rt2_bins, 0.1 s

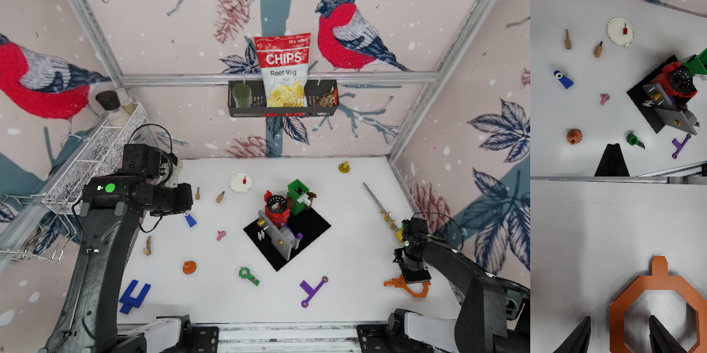R 181 -425 18, 1 -37 -93, -100 -1 0, 53. L 288 271 300, 49 -22 -84, 0 -97 25, 0. Camera -51 62 798, 65 0 -76, -1 -100 -1

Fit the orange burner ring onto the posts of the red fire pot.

0 128 128 128 128 128 128 116 128 128 128 128 128 128 255
